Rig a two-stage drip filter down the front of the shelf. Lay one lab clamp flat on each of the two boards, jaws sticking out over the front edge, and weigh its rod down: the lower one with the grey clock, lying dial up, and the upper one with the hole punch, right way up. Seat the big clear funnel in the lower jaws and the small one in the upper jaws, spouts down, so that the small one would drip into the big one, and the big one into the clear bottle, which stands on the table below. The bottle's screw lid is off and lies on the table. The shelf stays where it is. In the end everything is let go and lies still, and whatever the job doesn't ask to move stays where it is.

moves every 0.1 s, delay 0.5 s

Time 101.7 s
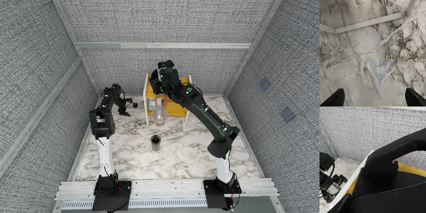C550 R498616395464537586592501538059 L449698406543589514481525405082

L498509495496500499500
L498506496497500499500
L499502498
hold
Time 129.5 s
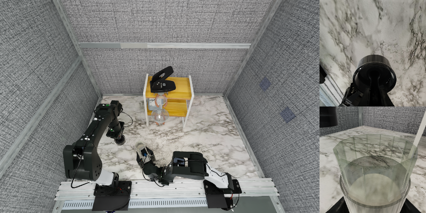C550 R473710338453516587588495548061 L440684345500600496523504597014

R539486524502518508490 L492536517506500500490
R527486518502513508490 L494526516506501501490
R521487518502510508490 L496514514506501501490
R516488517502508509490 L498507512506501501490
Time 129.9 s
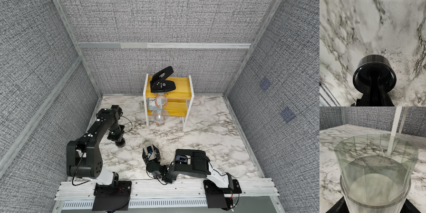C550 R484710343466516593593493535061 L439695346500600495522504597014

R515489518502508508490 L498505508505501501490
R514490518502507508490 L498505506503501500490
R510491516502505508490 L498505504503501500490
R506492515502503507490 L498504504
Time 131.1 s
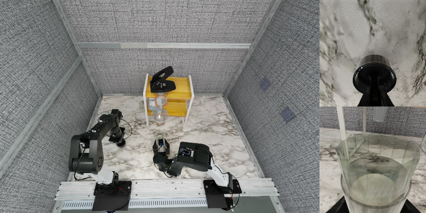C550 R503710355489514598599494512061 L437706350500600501522499598014

R493495506501498506490
R493495506501498506490
R494496505501498505490
R494495504501499505490
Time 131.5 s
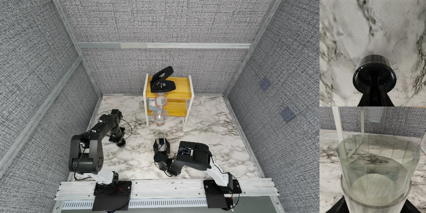C550 R503711356490514599599495511061 L437706350500600501522499598014

R494495502501499504490
R495495501501499503490
R497496500
R498496500
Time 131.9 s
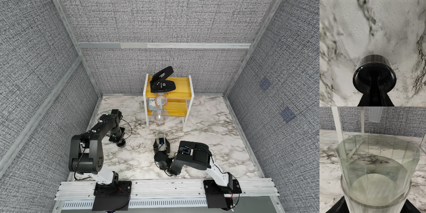C550 R503711357489514598599496512061 L437706350500600501522499598014

R499496500
R500496500
R500496500
R500497500
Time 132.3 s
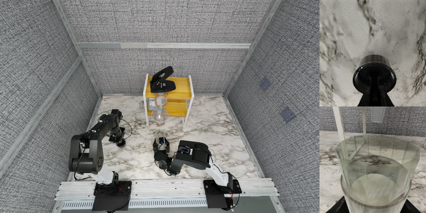C550 R502711358487514598599498513061 L437706350500600501522499598014

R500497500
R500498500
R500498500
hold
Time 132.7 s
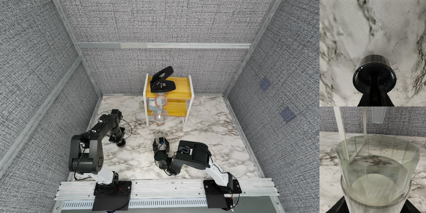C550 R502710358487513598599499513061 L437706350500600501522499598014

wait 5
R501500509 L500503501
R501502518 L500507501
R500503524 L500511501
R499506526 L500513503
R497508516499498498490 L500510505
R495508513499497498490 L500507506
R494508512499496498490 L500505506
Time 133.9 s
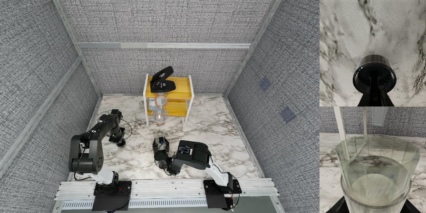C550 R502709359487512598599499513061 L437706350500600500522500598014

R495508513499496498490 L500505505
R497508510499497499490 L500505505
R497507508499497499490 L500505504
R496507508499497499490 L500505503
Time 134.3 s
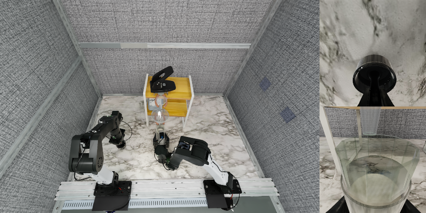C550 R502709366491511599600501509061 L437708349500600500522500598014

R496506509499497499490 L500503502
R497507511499497499490 L500502501
R497508510498497499490
R497508507498497499490
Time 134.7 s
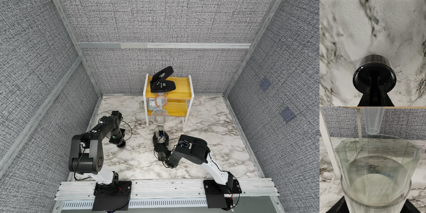C550 R502709369490511599600500510061 L437708349500600501522499598014

R497508504498497498490
R497510501498497498490
R497510501498497498490
R498510501498497498490
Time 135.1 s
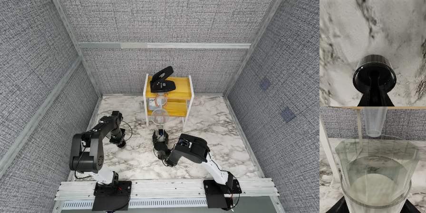C550 R501709372490511599599500510061 L437709350500600501522499598014

R498510501498497498490
R499508501498498498490
R499505501
R499502500
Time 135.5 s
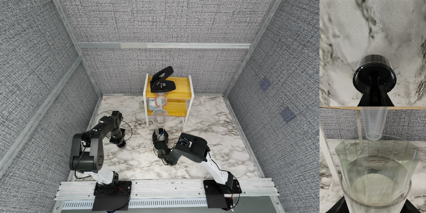C550 R501709373490511599599501510061 L437709350500600501522499598014

hold
hold
hold
R501499499
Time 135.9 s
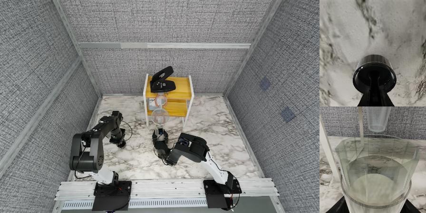C550 R501711373488512598599500512061 L437709350500600501522499598014

R501496498
R501493497
R501491496
R501488495
R501486494
R502485493
R502484493
R502485492502501503490
R501485491502501503490
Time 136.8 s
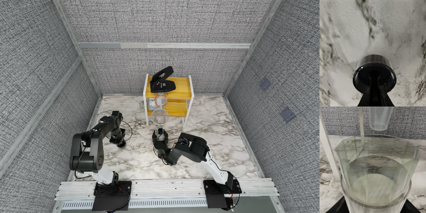C550 R500711373488513598599499513061 L437709350500600501522499598014

R501485490502501504490
R502485489502501504490
R502485489502501504490
R503485490502501504490
